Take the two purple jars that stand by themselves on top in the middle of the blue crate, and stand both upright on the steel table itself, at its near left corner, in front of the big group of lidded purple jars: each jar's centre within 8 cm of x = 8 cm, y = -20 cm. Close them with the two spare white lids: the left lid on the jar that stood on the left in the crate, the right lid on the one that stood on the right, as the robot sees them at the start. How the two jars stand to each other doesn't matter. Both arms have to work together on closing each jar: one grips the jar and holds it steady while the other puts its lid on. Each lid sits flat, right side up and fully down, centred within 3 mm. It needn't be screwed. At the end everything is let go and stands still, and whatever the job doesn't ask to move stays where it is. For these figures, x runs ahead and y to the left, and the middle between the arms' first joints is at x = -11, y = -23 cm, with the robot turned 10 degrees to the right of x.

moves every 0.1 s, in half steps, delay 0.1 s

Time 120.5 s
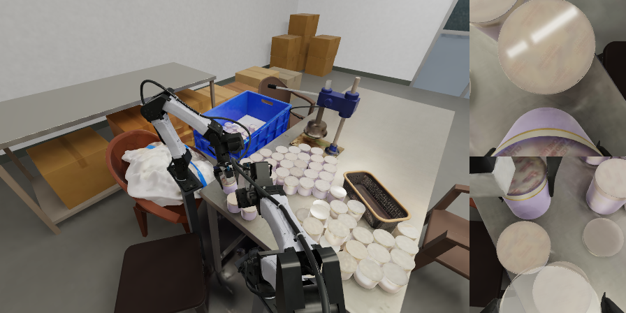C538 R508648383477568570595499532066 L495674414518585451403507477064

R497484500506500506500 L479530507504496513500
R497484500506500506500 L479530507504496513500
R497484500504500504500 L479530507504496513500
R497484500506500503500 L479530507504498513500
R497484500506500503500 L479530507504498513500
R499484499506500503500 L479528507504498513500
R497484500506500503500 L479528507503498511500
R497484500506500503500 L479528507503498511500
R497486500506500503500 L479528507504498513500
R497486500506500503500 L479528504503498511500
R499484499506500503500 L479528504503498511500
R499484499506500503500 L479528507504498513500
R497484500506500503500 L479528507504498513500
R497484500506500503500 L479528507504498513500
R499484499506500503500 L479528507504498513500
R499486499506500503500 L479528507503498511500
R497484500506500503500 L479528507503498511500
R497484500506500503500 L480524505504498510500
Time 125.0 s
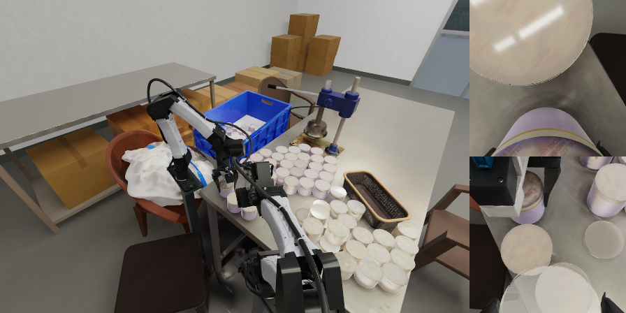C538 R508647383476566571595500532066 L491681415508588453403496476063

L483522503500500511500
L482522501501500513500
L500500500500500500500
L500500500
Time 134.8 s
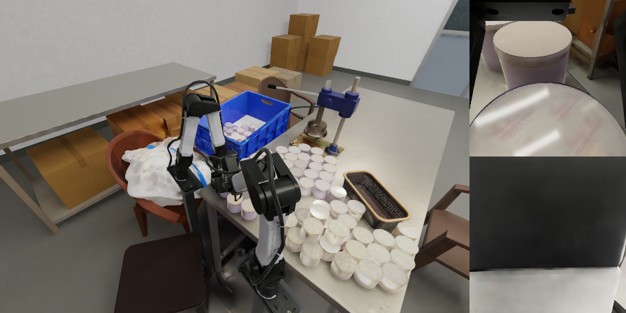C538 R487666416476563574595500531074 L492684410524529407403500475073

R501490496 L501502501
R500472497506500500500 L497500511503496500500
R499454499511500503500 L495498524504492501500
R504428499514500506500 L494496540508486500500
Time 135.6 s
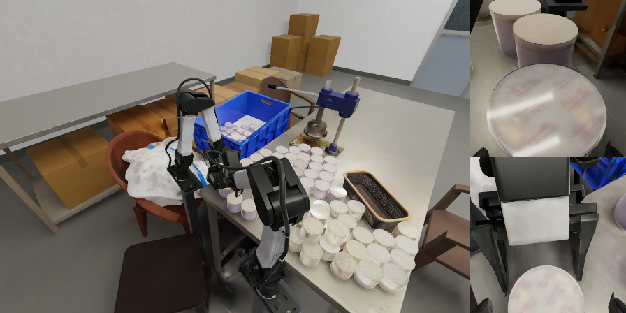C538 R489657414478564574596499529078 L489681418533534412407497464077

R579452493472514497500 L491452537538490510500
R578452491470512498500 L498444555541480519500
R577454490469510500500 L509440578541468525500
R577462490466510499500 L525450612535452525500
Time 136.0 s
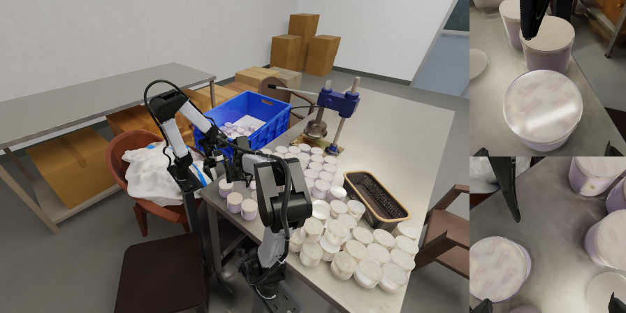C538 R502653412489578561598499519078 L486673423536548420409500460077

R577476487462510498500 L530464632528442523500
R575496486460510499500 L530474643519434523500
R574508487462508501500 L529472645515432521500
R555534491472504502500 L529468648511428520500
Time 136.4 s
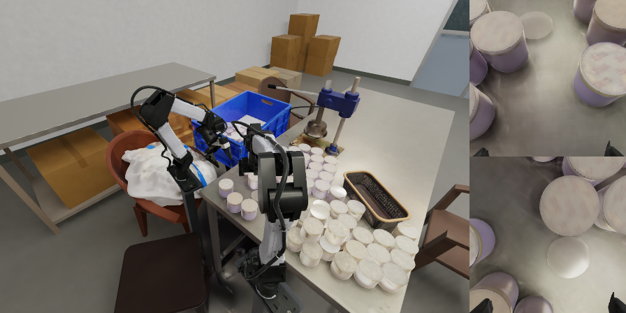C538 R516648410497591542600500509078 L490666443550563441423501436077

R535552493482500504500 L530466652510426521500
R513556490490498504500 L530466655505424523500
R503556489493496504500 L527468657501420524500
R499554479490496504500 L524470663498416524500
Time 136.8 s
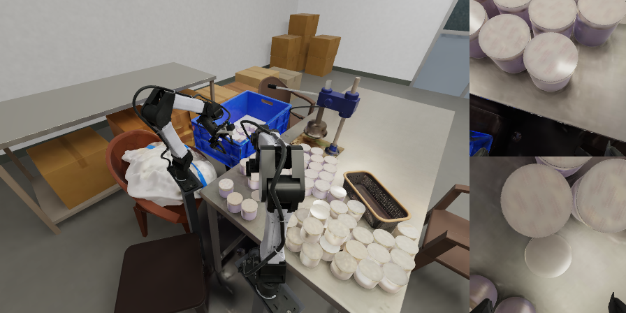C538 R523653411499594533600499505078 L493660469562572469454502411077

R500550477490496504500 L521472666498414524500
R499538479491496506500 L519478671495410524500
R499528479491496506500 L513482674494408523500
R500524480491498506500 L507492680494404520500
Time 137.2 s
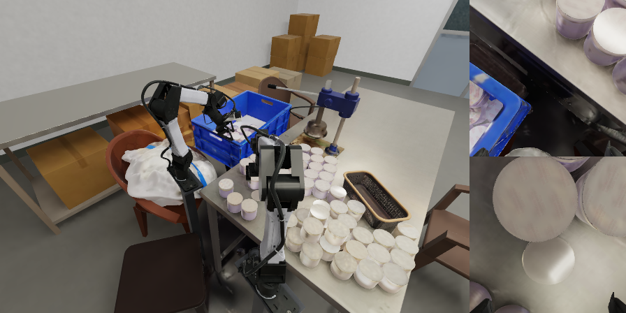C538 R523658411499595532600499505078 L496657493561579494491499400077

R500522480491498506500 L503498681495404518500
R500522480491498506500 L496508682494402517500
R500522480491498506500 L491514684494402514500
R500522480491498506500 L489536678494406511500
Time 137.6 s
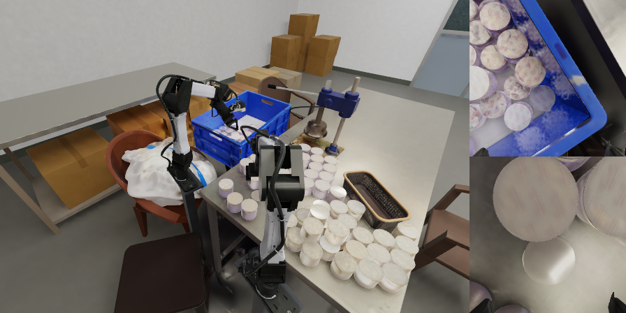C538 R523658411499595532600499505078 L497658518550585516534497406077

R500522480491498506500 L487554671496410510500
R502516484493498504500 L486584641497424508500
R499510490 L488604617498438507500
R497504494 L489606580500456506500
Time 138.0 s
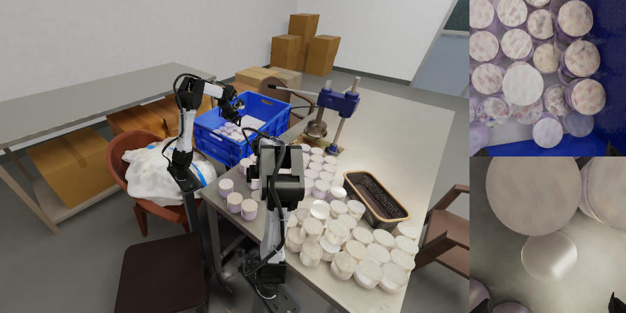C538 R524660410497595530600501505078 L497667538538588529564497423077

R497502494 L491600556501470504500
R500502494 L491580539503480503500
R500502494 L488576522500486503500
R500502494 L483560511497488506500
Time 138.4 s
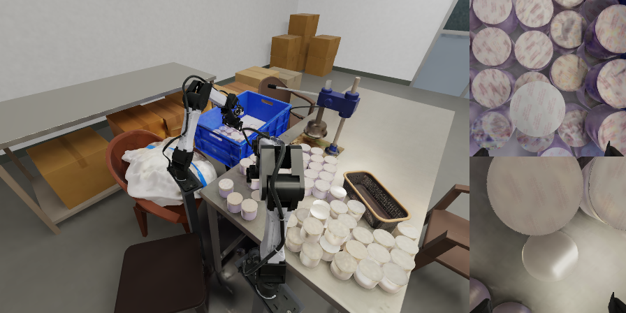C538 R523660409497595530600502506078 L498681547533587535574498433077

R500502494 L482542507497490506500
R500502494 L484524510499490504500
R500502494 L487520513500492503500
R500502494 L487518513500492503500
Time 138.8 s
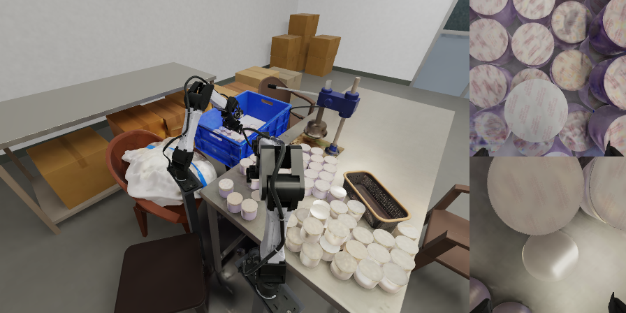C538 R523660409497596529600502506078 L498687546533588535575498434077

L486520511500492503500
L484520512499492504500
L486520511499492504500
L486520511499492504500
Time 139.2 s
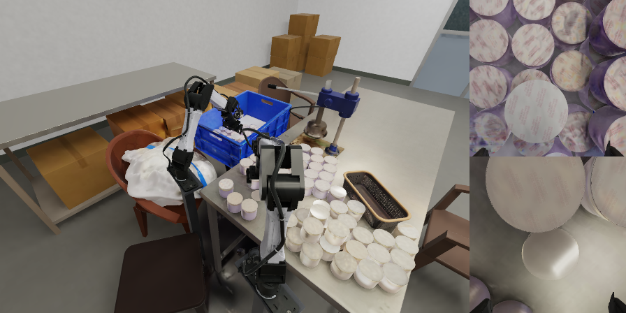C538 R523661409496596529600502506078 L498687546533588535575498434077

L486520511499492504500
L486518511499492504500
L486518511499492504500
L487516513500492503500
L489512511500492503500
L490510510500494503500
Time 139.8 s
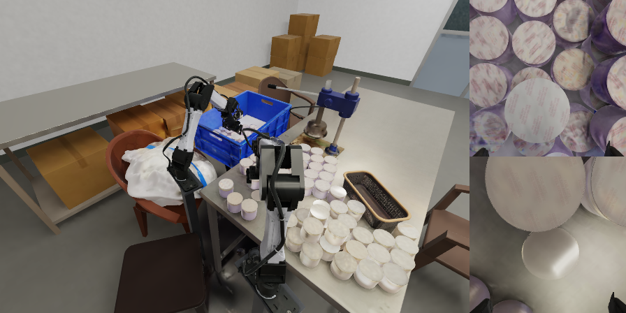C538 R523661409496596528600502506078 L497688546532588534576498435077

L490510510500494503500
L490510510500494503500
L490510510500494503500
L490510510500494503500
L490512510500494503500
L493508510
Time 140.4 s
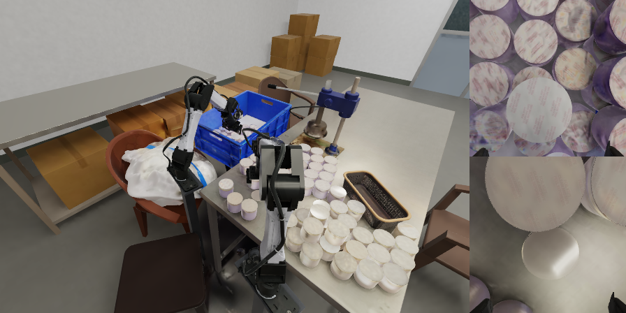C538 R523661409496596528600502506078 L496688547531588535577498436077

L497504508
L500498508
L501498507
L501498507
R501522510503500500507 L504516513501498499511
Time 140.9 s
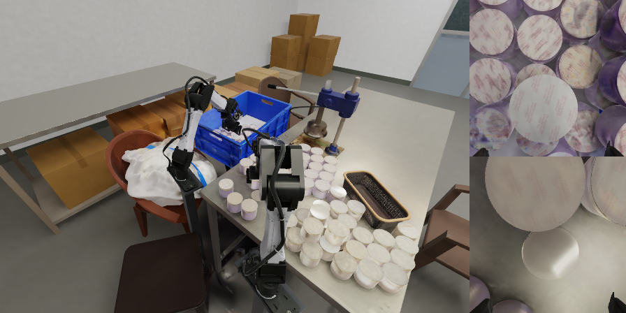C538 R523661409496596528600502506078 L496689547530589534577498437077

R501544518506500500507 L505536520501498499511
R501568521 L508560526501498499505
R500584514500500500500 L509572527
R499580504 L511566528
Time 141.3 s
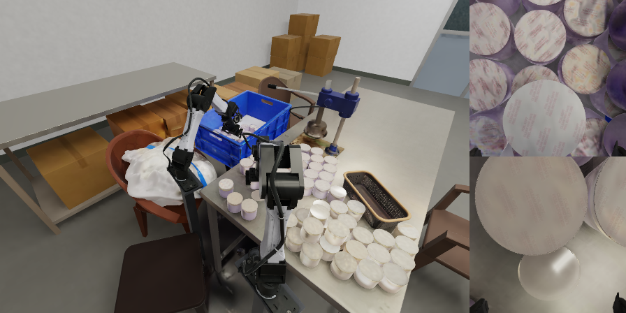C538 R524667412497594533600502506084 L496697548530589534578498437087

R499566499 L514556529
R499540501 L515536530
R499522501 L515524530506498497500
R500512503 L514508526506498497500
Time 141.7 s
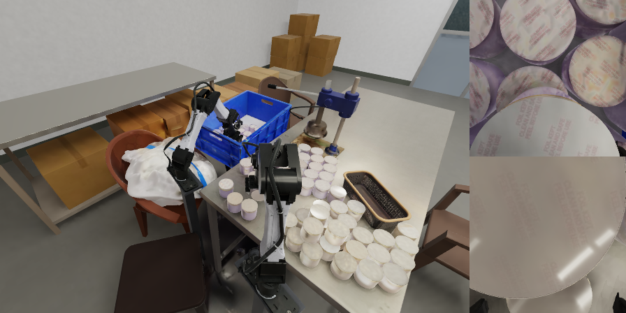C538 R524675411497595532600502506084 L497709549529590533578498437087

R499510504 L511496523506498497500
R499510504 L511488520506498497500
R499510504 L511486520506500497500
R499510504 L510488519506500497500
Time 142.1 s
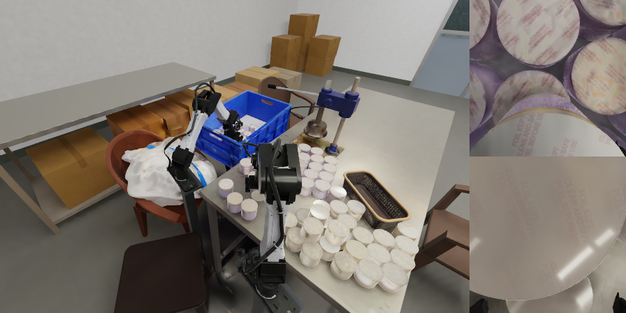C538 R524676411497595532600502506084 L497710550529590533578498437087

R499510504 L508490517506500497500
R500508503 L508490517506500497500
R499506501 L507490516
L507490516
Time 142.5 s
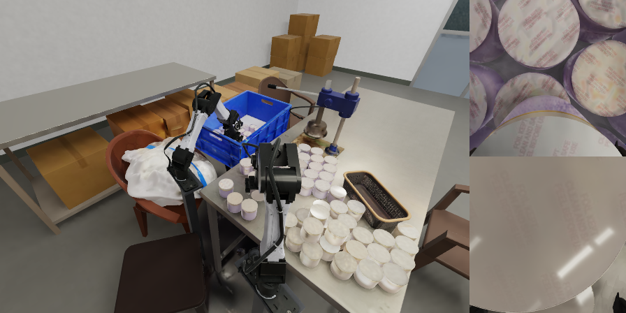C538 R524677412497595532600502506084 L497710550529590533578498437087

L507492516
L507492516
L507492516
L507492516
L507492516
L507492513
L503494509
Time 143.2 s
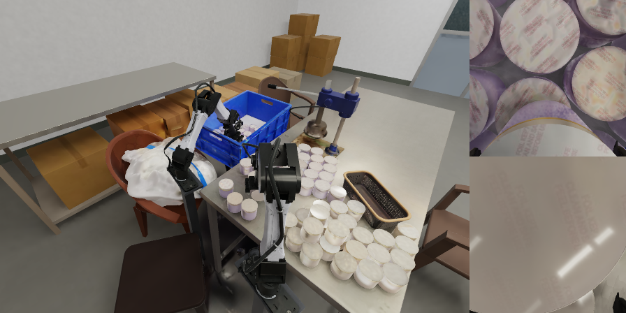C538 R524677412497595532600502506084 L498710552530589535578498437087

L501498504
L501498504
L501498504
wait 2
R501504499 L500498503501500501471
R500510497497500500500 L501498501501500501471
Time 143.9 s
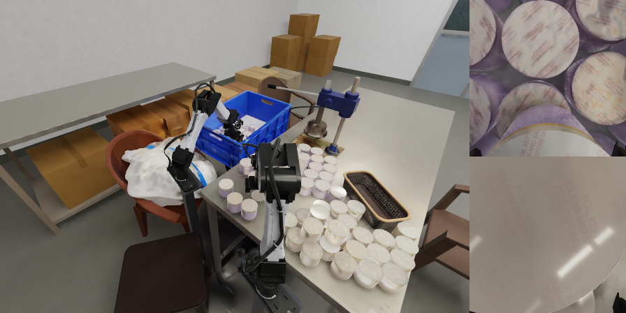C538 R524677412497595532600502506084 L498709552530589535578498437087

R500514494 L500500500500500500485
R500518492494500500500 L500500500500500500494
R500516492494500500500 L500500500500500500494
R500514492 L500500500500500500494
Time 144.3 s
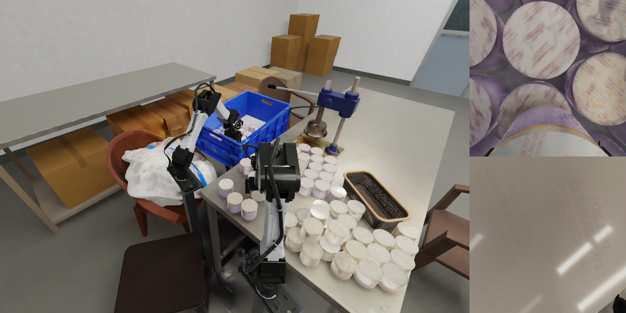C538 R524679412496595530600502506084 L498709552530589535578498437064

R500516492494500500500 L500500500500500500504
R500518492493500498500
R502518490493500498500
R500500500500500500500
hold
R500498500
R501496499
R500496497
R499494499
R497492497
R499490496
R500490497
R500490497500500500495 L503476506504500499506
R500490497500500500495 L505452511507500496500
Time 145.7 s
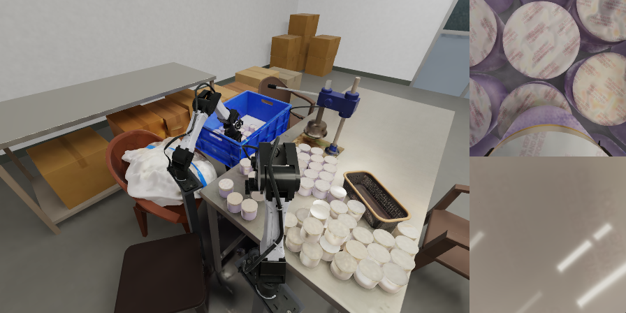C538 R524680411496595529600502506083 L498709552530589535578498437064

R500492497500500500492 L505410511510506493500
R500492497500500500492 L505366511513510493500
R500492497500500500492 L504322510514514492500
R500492497500500500492 L510292510519520488500
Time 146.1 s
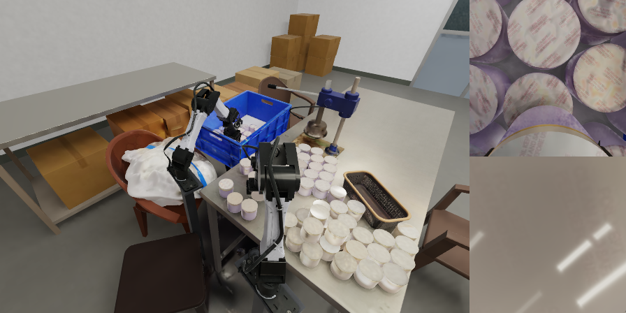C538 R524680411497596529600502506072 L496704551528590533578498437064

R500492497500500500492 L513282504519528485500
R500494497500500500492 L511286495517532486500
R499494499500500500492 L506304460514542489500
R499494499500500500495 L505322431513552487500
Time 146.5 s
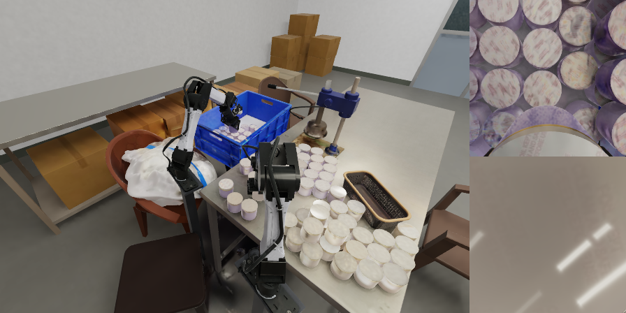C538 R524680411497596529600502506066 L495682550532589531573498432064

R499494499500500500495 L505362390513564487500
R500494500500500500506 L502398364513572487500
R500474503506500500500 L496446334507574493500
R500454508513500499500 L499478323503576494500
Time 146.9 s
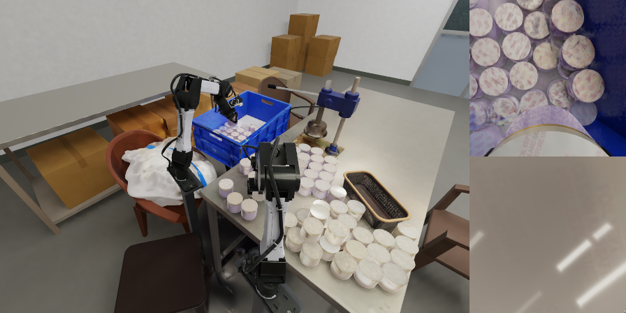C538 R524680411497596529600502506066 L493661535543587523551498414064

R500424514523500500500 L500490322501578496500
R501402521531500500500 L503488319503578494500
R500390520535500499500 L501484323504578493500
R498392518533500499500 L498486326506576492500
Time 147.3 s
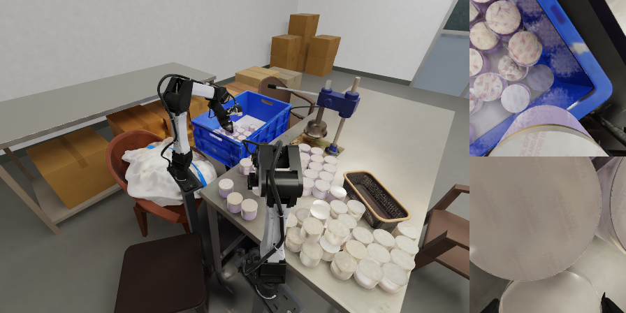C538 R524669413497592538600501506066 L490662509546589505519496402064

R501394516534486501500 L497490327504574490500
R507392518535474502500 L493494326503574492500
R508406517534452503500 L491498327502572493500
R514424517530438505500 L491500330500570492500
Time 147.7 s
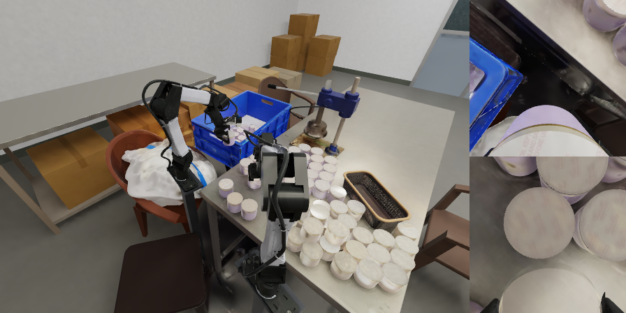C538 R524655414493585552599500512066 L490661484544589489484496401064

R510442519527426505500 L496508334500568492500
R504448521527418507500 L497516336499564493500
R500458523527416507500 L505530345497560494500
R498474521525416509500 L511542356496554493500
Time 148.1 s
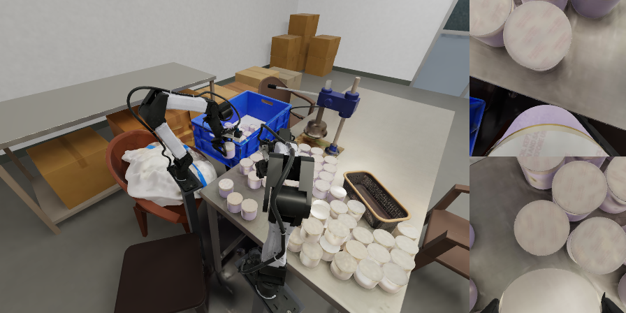C538 R529648414473580554591503541066 L491663459539589476450499414064

R497482520524420510500 L526558386496540493500
R501482521525422512500 L533568410496528496500
R502480523528428512500 L526568435494516503500
R504482524531432512500 L511568448493508507500
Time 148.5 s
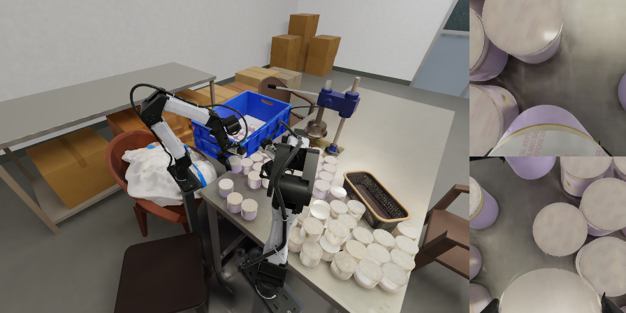C538 R530648414452576544574508567066 L500670444538587469431505428064

R504484524530440510500 L501554460494502506500
R507486524528446509500 L495542469494500506500
R507486521527456507500 L489526477494500506500
R508488520524464507500 L486516483496500504500
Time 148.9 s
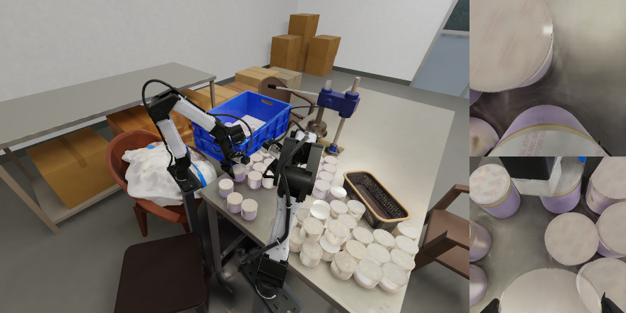C538 R531648415435570531551509586066 L504679439536587467428504430064

R507488518521476505500 L485510484
R505490517517486503500 L483508486
R503490514513492502500 L483508486
R504492513508496503500 L485506484
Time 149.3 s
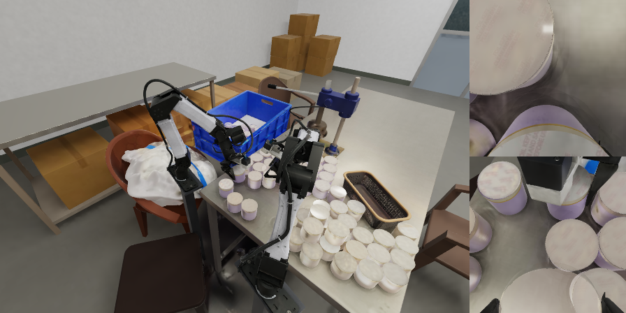C538 R532648415430567526537503593066 L504680438536588468429503430064

R504494513507498504500 L485506484496504501500
R503494511507500504500 L485506484496504501500
R503494511506500506500 L485506484496504501500
R503494509504500504500 L485506484496504501500
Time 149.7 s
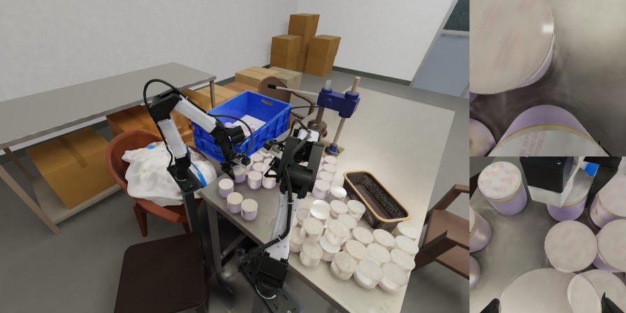C538 R532647416430566526536502593066 L504680438536588468429503429064

R504494510504500504500 L485506484496504501500
R504494510506500503500 L490502487
R504494510506500503500 L496496490
R504494510506500503500 L499494493
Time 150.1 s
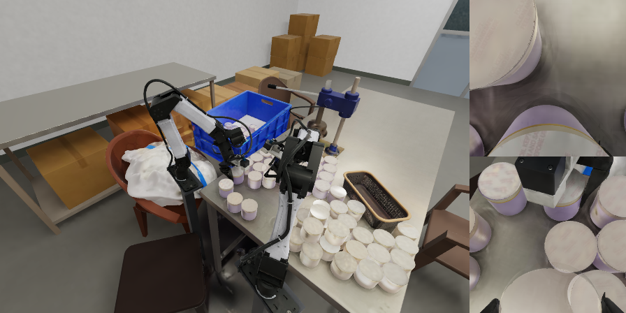C538 R532647416430566526536502593066 L502682437534588467429501430064

R504494510506500503500 L499494493
R504494510506500503500 L500492494
R504496510 L500492494
R504496507 L502492493
R501500504 L502492493
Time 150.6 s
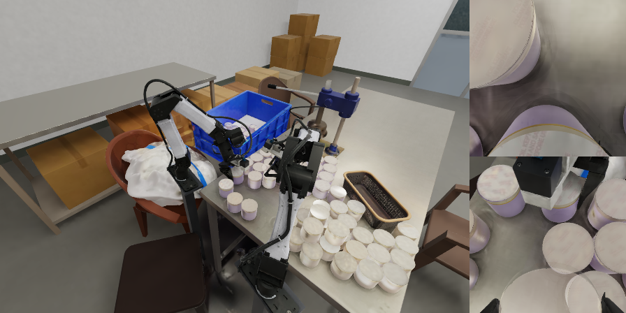C538 R532647416429565527536501593066 L502682437533588467428501430064

L502492493
L502492493
L500492494
L501492496
L500496497
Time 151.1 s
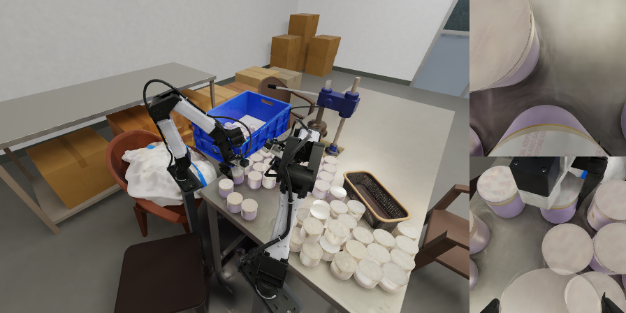C538 R532647416429565527536501593066 L502681437534588466428501430064

hold
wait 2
L497504497497500503500
L496510499497500506500
L496510499
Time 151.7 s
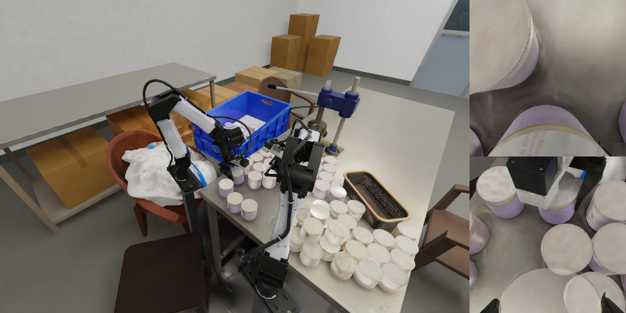C538 R532647416429565527536501593066 L502681437534587466428501431064

L493516498498500507500
L490520498498500510500
L492520500498500510500
L490522498498500510500
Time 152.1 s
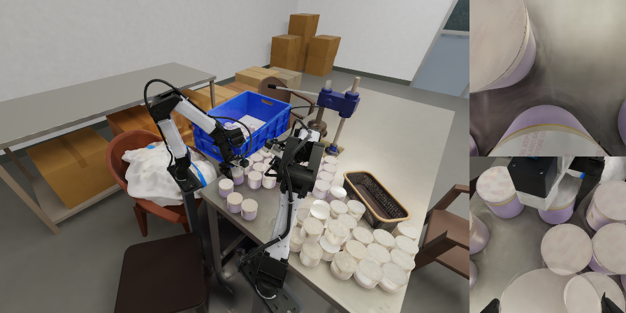C538 R532647417429565527536501593066 L502682436533588465428500431064

L487526498497500511500
L500500500500500500500
L500500500
hold
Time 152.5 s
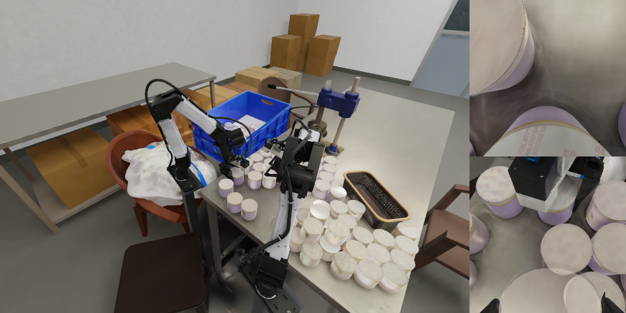C538 R532647417429565527536501593066 L502683436533587464428499431064

hold
L499500501500500500514
L499500501500500500514
L499502501501500501509
